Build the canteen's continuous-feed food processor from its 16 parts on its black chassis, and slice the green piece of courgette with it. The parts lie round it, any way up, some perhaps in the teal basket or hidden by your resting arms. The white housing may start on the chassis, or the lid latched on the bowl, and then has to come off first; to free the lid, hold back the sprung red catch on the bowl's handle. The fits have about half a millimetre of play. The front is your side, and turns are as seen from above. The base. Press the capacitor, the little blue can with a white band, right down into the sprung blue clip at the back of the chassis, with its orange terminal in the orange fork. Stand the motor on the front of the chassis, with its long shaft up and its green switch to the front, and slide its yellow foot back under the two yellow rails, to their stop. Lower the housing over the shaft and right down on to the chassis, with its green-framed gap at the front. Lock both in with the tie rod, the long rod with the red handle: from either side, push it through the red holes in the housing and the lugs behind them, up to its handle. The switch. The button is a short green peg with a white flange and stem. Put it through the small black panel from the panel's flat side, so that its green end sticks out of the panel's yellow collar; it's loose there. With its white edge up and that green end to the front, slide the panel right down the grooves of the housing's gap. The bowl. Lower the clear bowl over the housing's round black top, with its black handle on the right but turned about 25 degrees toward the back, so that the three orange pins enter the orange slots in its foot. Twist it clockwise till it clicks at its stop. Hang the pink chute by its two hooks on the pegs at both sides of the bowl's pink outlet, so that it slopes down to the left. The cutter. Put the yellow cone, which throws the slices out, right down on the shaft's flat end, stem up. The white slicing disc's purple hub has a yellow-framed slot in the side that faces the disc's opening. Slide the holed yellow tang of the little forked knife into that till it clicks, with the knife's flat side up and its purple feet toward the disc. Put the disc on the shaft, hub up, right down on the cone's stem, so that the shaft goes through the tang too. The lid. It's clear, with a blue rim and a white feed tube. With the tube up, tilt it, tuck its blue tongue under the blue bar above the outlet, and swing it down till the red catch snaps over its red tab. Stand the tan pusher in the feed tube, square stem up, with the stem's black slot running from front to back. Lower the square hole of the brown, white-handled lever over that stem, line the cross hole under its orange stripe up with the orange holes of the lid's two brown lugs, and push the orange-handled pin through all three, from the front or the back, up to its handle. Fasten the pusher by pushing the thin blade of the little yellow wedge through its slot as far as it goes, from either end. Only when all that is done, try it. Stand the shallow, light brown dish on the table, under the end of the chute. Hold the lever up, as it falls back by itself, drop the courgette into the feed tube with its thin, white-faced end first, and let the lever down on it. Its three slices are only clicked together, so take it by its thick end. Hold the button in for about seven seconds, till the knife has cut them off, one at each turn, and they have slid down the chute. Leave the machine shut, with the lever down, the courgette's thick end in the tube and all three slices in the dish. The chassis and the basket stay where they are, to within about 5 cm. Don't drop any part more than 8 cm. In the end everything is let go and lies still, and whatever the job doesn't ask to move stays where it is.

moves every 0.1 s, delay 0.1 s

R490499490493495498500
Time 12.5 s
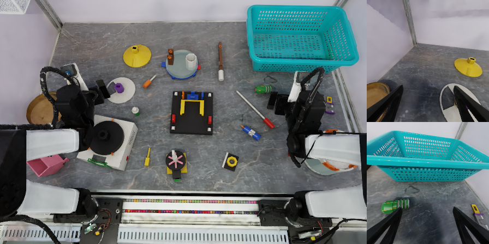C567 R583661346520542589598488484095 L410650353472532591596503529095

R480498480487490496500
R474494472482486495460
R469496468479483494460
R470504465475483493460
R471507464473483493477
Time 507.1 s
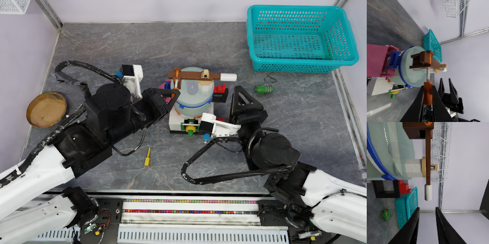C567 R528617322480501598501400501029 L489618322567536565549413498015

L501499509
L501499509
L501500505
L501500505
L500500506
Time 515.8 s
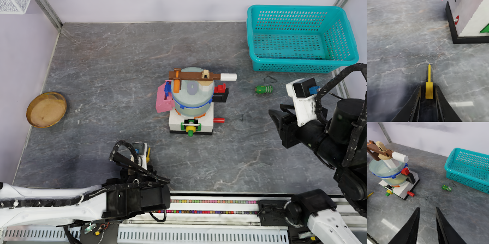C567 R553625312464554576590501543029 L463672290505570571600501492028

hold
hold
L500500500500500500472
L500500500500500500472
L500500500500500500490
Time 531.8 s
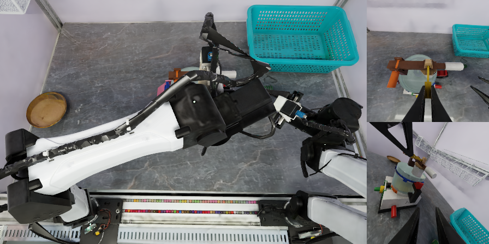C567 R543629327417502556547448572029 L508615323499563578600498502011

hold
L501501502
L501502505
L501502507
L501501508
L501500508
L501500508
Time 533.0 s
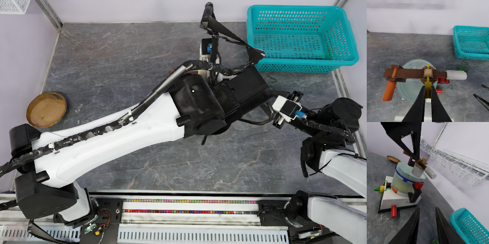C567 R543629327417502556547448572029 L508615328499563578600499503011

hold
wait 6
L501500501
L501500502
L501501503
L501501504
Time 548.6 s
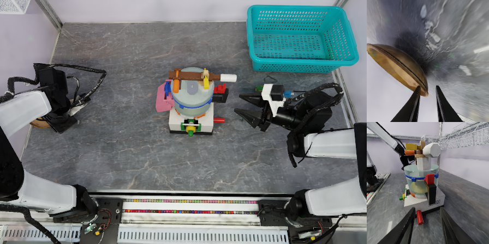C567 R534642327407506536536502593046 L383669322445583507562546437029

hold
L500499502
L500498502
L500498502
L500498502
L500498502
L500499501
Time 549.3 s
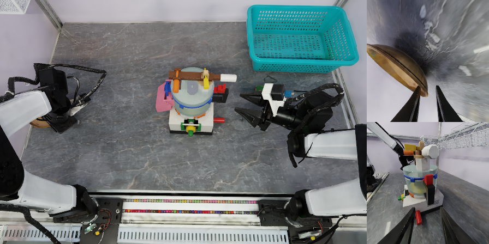C567 R534642327407506537537501593046 L383669322445583507562546437029

hold
hold
hold
L500500500501500500471
L500500500501500500471
L500500500501500500490
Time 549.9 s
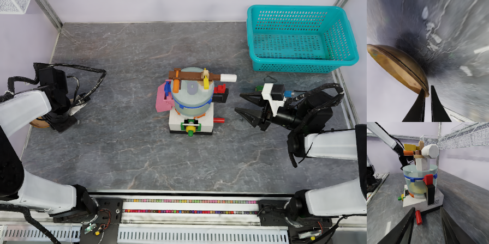C567 R534642327407506537537501593046 L382669322445583507562546437008

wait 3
L500490499
L500480499
L500470499
L499461500
L497465503
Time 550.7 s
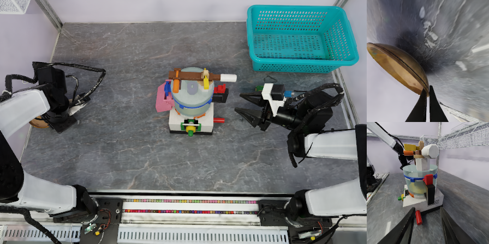C567 R534642327407506537537501593046 L383667321447585506563544436005

L497474502502499503496
L497485500
L497488500
L496487502502499502496
L496487504503499503496
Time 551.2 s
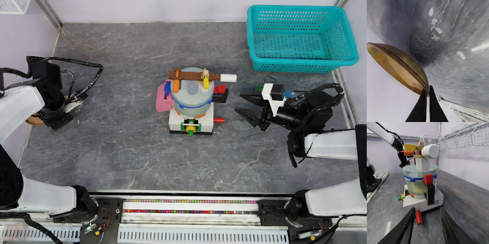C567 R534642327407506537537501593046 L383662321447585505563543436005

L496488504503499503496
L497490503503499503496
L496492501502499502496
L497495500
L498498500
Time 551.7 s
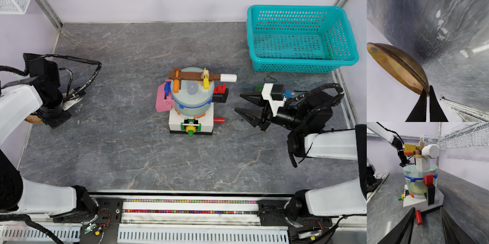C567 R534642327407506537537501593046 L383659322446584507563546437005

hold
hold
hold
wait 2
R504502505499498493500 L500499500500502500496
R508504510498496485500 L501498500500503500496
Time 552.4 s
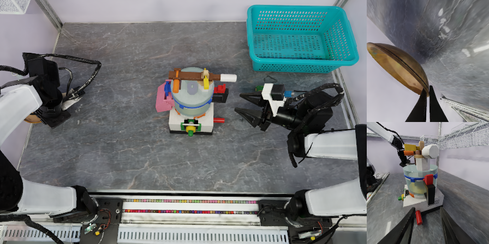C567 R534642327407507537537501593046 L383659322445584507562546437005

R512506516497495479500 L502497501500505500496
R514517513492494475500 L502497501499507499496
R515532508486494472500 L503496500499509499496
R518536506484494470500 L505496500499511498496
R521537507484493468500 L512495501499517497496
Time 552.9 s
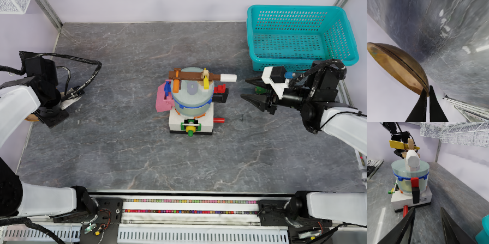C567 R539637337410525535533488594046 L382656323445583510559548435005

R522537504484493467500 L519495501498522496496
R520537500484492468500 L529499500497526495496
R518536496484492469500 L535501500496529495496
R519533499486492470500 L544505501496531495496
R520531501487493471500 L548507501496531495496
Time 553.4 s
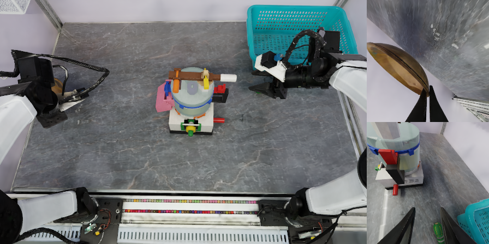C567 R547643346424559527523486596046 L389650323449582524542548423005

R519530502487493471500 L552510500495531495496
R517529502487493471500 L553512499495530495496
R511525497488494478500 L539513498496522496496
R512525495489495479500 L539515497496521496496
R513525496489495478500 L542516497496522496496
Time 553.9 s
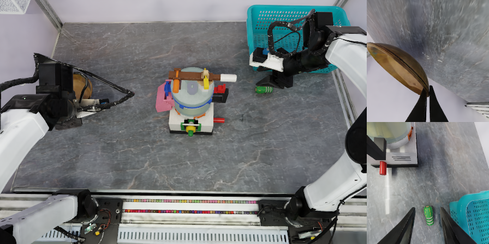C567 R554648353445581519513486598046 L405649323460583538515547413005

R510522497490495481500 L537515498497519496496
R509523499490495479500 L541515499498522496496
R510525497489495477500 L543516499498523497496
R508522496490495481500 L536515500499519497496
R509524495490495479500 L540516502499521497496
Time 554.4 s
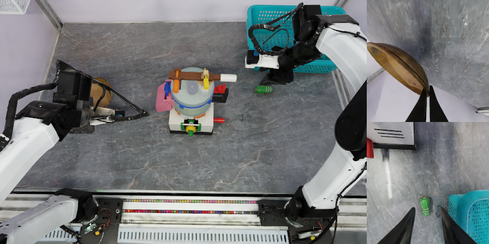C567 R558653356465593513506489599046 L419651322469585544494544410005

R510524494490495478500 L539516503500522496496
R508521494491496481500 L534515502500519497496
R506522492491496481500 L533516502501520496496
R506522490491496481500 L530515503501518496496
R506521491491496481500 L530515503501518496496
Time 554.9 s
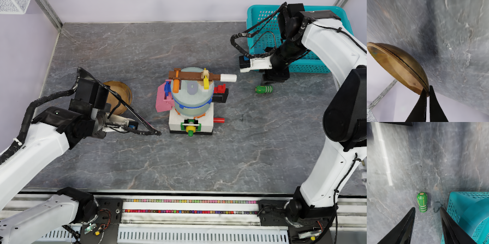C567 R560657358484598508500492600046 L429655321479585548475543413005

R504519491492497484500 L527513503501516496496
R504515490492498489500 L524514503501515496496
R504512490493500492500 L521515502500514497496
R503510491493500495500 L520514501500514497496
R502510491493500496500 L520514501500514496496
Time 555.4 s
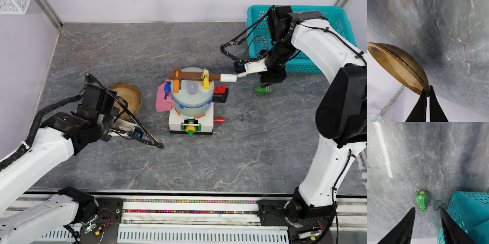C567 R561660358496600506496494600046 L435657321485584552463544418005

R501510490493500496500 L519514501500514496496
R501511490493500496500 L520514501500514496496
R500510490494500497500 L519512501500512496496
R499506493496499498500 L517510501500510496496
R499501496 L514510501500508496496
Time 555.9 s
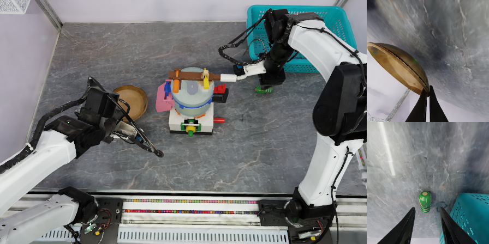C567 R561662356499600501496499600046 L437659321490584554456544422005

L512510500499507496496
L512510499499506496496
L512510499499506496496
L510509499499505496496
L507506500499503497496
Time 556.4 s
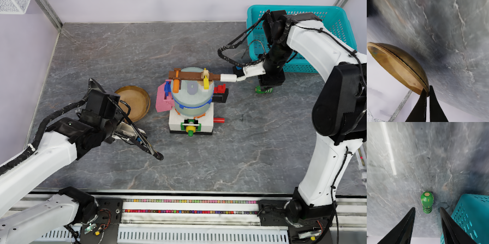C567 R561662356500600499496501600046 L439660321493584554453545424005

L504503501
L502501501
hold
hold
hold
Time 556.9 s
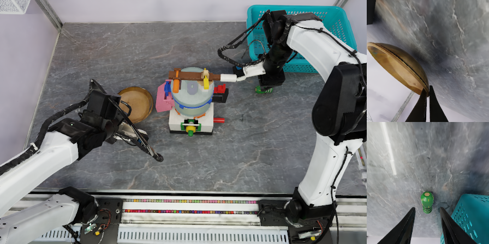C567 R561662356500600499496501600046 L441662321496584554453546425005

L506504500
L512507501
L518509502
L516508504502497500496
L509503506503495500496
L507500507504494500496
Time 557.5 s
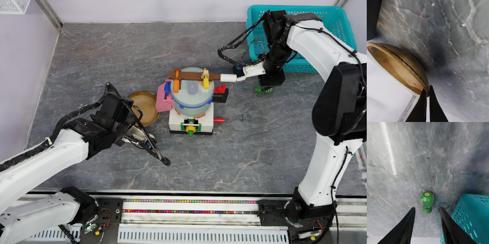C567 R561662356500600499496501600046 L447666320499586552449544426005

L505499507503494500496
L506500506503495500496
L506499506503496500496
L504496507503496500496
L501498506503496500496
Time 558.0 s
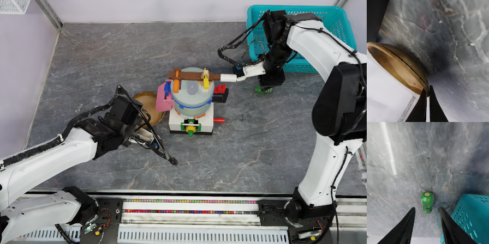C567 R561662356500600499496501600046 L451668321498585553451545425005

L499499505502496501496
L498501504502497501496
L498503503501497501496
L497503502
L496503501
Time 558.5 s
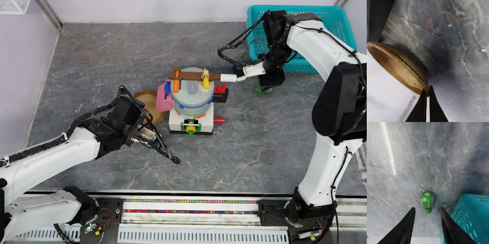C567 R561662356500600499496501600046 L452668322498584554452547426005

L496502499
L495502499499497502496
L495502498499498502496
L495502498499498502496
L495502498
L495502498
L496502498
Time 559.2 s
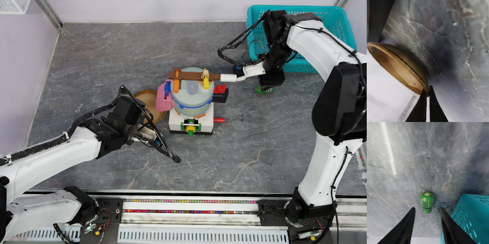C567 R561662356500600499496501600046 L452669323498584555453547426005

L497502498
L498502498
L498502498
L499502497
L499502497
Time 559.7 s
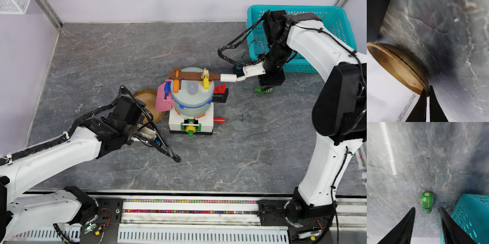C567 R561662356500600499496501600046 L451669323496583555453547425005

L499501498
L499502498
L499502498
L499501498
L499501498
L499501498
L500501498
L500501498
L500501498
L500502498
L500502498
R501509500500500505500 L499501499500500500518
R502518500500499509500 L499500500500500500518
R503519499500499508500 L499500501500500500514
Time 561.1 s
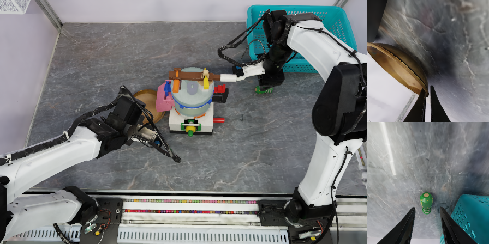C567 R560663356498600500495500600046 L451669322496584554452546425015

R503518498500499505500 L503492500
R502514501 L505486499503500498500
R501514500 L505482497503500498500
R502512499 L505481499504500497500
R503512498 L505480502505500497500
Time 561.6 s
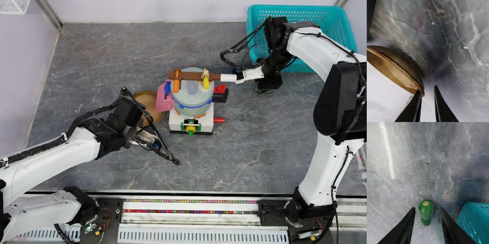C567 R560668356493600501494498600046 L450669319494586550451541423022

R503513497 L505480504506499497500
R503514497 L506479504506500497500
R503515496 L507478504507500497500
R503515497 L506478505507499497500
R503516496 L506479506507499497500
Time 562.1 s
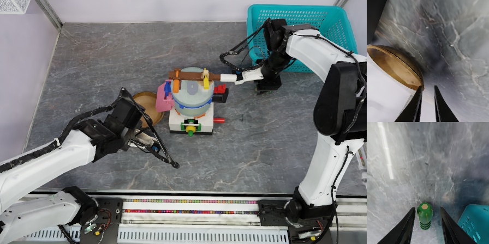C567 R560669356492600502494497600046 L450666316494587549451540423022

R503514496497500500500 L506481508507499496500
R503513495497500500500 L506483510507499496500
R504513495496500500500 L506484511508499496500
R504513495496500500500 L507484511508499496500
R504513495496500500500 L507484512508499496500
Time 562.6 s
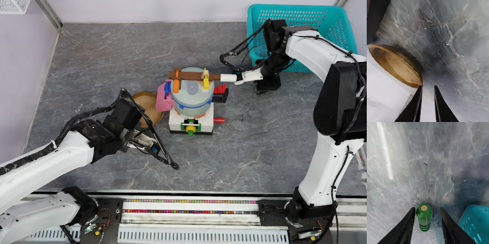C567 R560670357492600503494497600046 L449665315493587549451540422022

R503511495497500500500 L507484512508500496500
R502507496 L506486511507500497500
R502502498 L505490509506500497500
L504494506504500498500
L503497504
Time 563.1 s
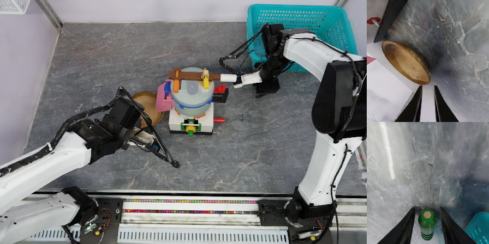C567 R560673355492600500493500600046 L451662317496584553453545424022

L501499502
hold
hold
hold
hold
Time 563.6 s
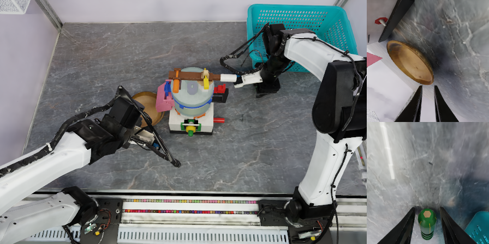C567 R560673355492600500494500600046 L451661318497583555453547425022

R499500500500500500494
R500500500500500500494
R500500500500500500488
R500500500500500500488
R500500500500500500488
R500500500500500500488
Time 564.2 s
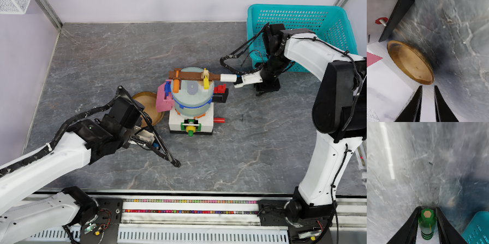C567 R560673355492600500494500600030 L451661318497583555453547425022

R500500500500500500488
R500500500500500500494
R500500500500500500494
R501490500500500500494
R502480499500500500504
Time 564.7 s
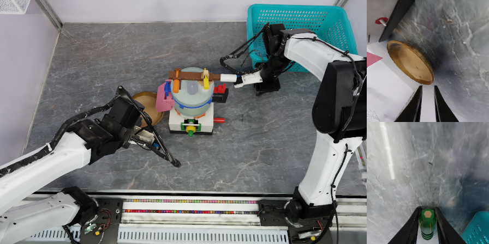C567 R560673355492600500494500600029 L451661318497583555453547425022

R502470499
R501461501
R500466502
R500474501
R501480499
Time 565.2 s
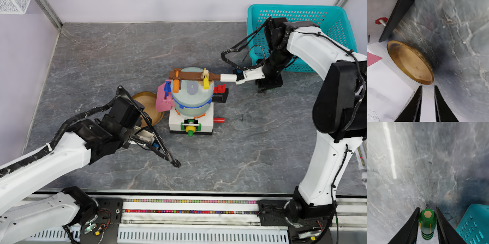C567 R560668355492600498494502600029 L451661318497583555453547425022

R500481501
R500481503503500500500
R500481504504500500500
R500482504504500500500
R500487502503500500500
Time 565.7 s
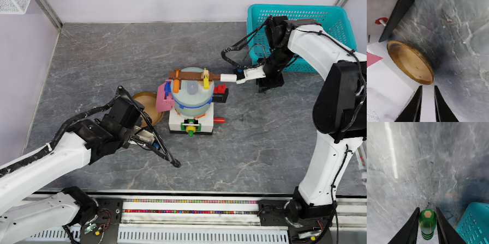C567 R560666355492600497494502600029 L451661318497583555453547425022

R500493501
R500499501
hold
R500502501
R500502501
R500502500
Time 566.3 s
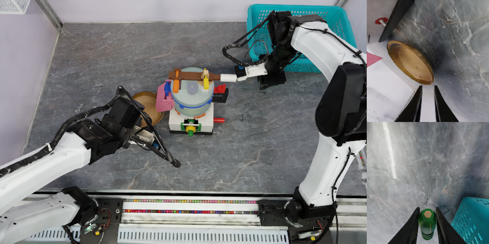C567 R560663355492600500494500600029 L451661318497583555453547425022

R501503500
R501503500
R500503500
R501503500
R501503500
R500503500
R500503500
R501503500
R501503500
R500503500
R500503500
R497483498500502508500 L506481493507497499500
R493463496501503515500 L512462485514494498500
R486447492502504523500 L526447483521491496538
R479436488503505527500 L531442487523486494538
R473432484504504530500 L538442495524482491519
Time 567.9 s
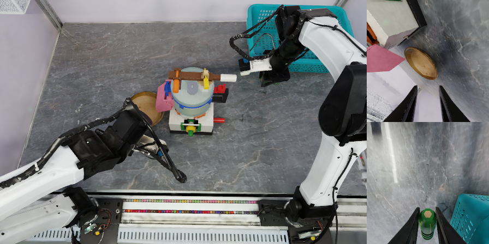C567 R560657355481598500498500600029 L459652312501576565453557433050

R470432484505504531500 L541443501524480488500
R476450487503503524500 L536453505522481488500
R483467491502502516500 L531460507520483488500
R488480494501501510500 L529464508519485488500
R491484496501501507500 L521470507515488491500
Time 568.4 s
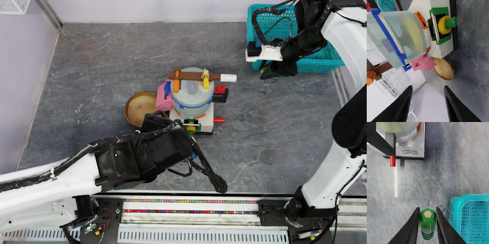C567 R554642352458591505502496600029 L478636309501560580469577444060

R493485497501501506500 L524471508515489490500
R493486497501501505500 L528470508515490488500
R495486498502501504500 L536468507516491487500
R497488499502501503500 L528474507513492489500
R498491499 L530473508514492486500
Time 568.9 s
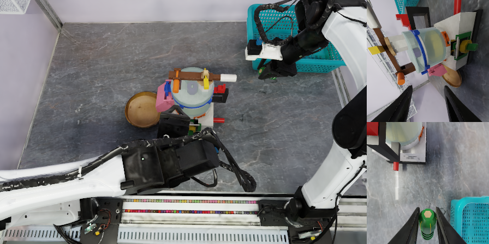C567 R552640351454589504502496600029 L490628310501549587481586452060

R499496500 L533472510515492484500
L538471509516492483500
R501502501 L543471511517492480500
R501503501 L543470512517492478500
R501503501 L535473511515493480500
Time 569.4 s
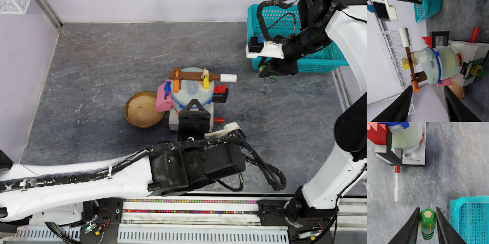C567 R552638351453588506503495600029 L502622312503537593496593463060

R501503501 L536474514514493481500
R501503501 L535475516512494483500
R501502501 L535477517510494485500
R501503501 L528480515508494488500
R501502501 L521484515507495491500
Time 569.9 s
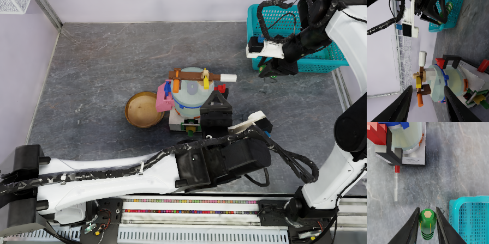C567 R552638351453588506503495600029 L516618316506527596514595473060

R501502501 L515489515506495493500
R500502501 L511493516505496494500
R500503500 L510493516504496495500
R500503500 L510492514504496495500
R500503500 L511492513504497495500
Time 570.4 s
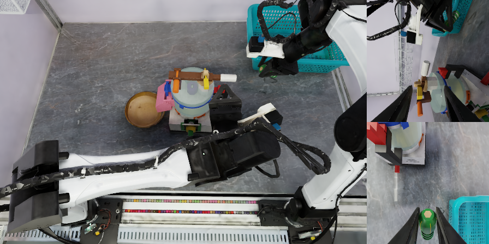C567 R552637351453588506503495600029 L520617320506523597519595476060

R500503500 L511494512503497495500
R500503500 L510495513503498495500
R500503500 L509495511502498495500
R500503500 L508494508502498496500
R500503500 L508495506502498496500
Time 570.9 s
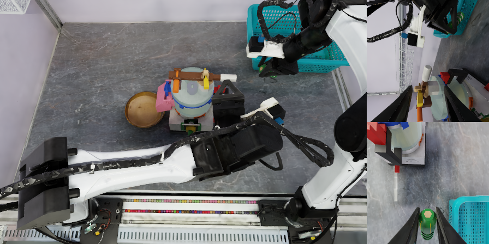C567 R552637351453588506503494600029 L522616323505522597521595478060

R500503500 L508496505502499496500
R500502499 L507496505502499497500
L506497504502499497500
L505497504501498497500
L502497503
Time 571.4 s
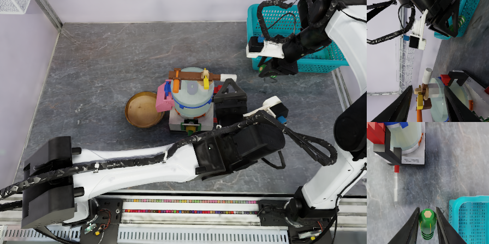C567 R552638351453588506503495600029 L524616323505521598522595478060

L500496502
L497499501
L497500500
L497500500
L498500500
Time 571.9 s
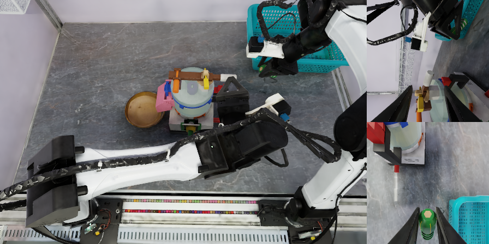C567 R552638351453588506503495600029 L525615324505520598525595479060

hold
hold
hold
hold
hold
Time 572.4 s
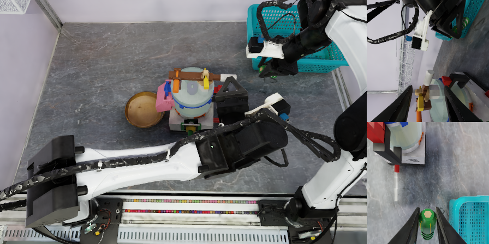C567 R552638351453588506503495600029 L524615324504520598525595479060

hold
hold
L500501508
L500503516
L500504522
L503505525
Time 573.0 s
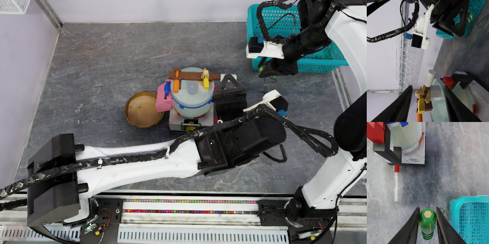C567 R552638351453588506503495600029 L522615327502520598524595480060

L507505524500503500500
L509504523500504499500
L509495514500503494500
L509485507500503490500
L508478501500502486500
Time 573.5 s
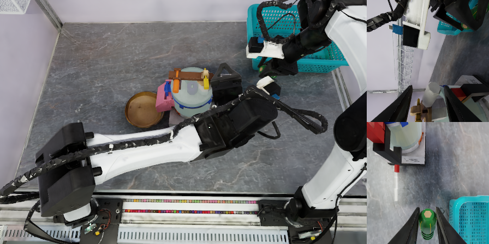C567 R552638351453588506503495600029 L521617336499520598525595481060

L505476499500502484500
L501478497499501485500
L498476497499501484500
L495470497500501482500
L493466497500500481500
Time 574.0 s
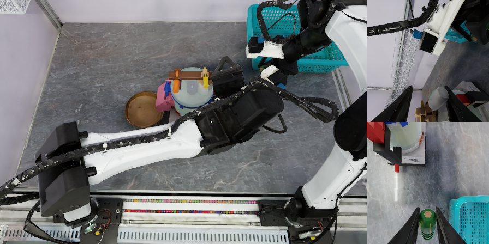C567 R552638351453588506503495600029 L522612337500521598538590481060

L490463497501500480500
L488460497501500480500
L485462497501500480500
L484463498501499480500
L483465498500499480500
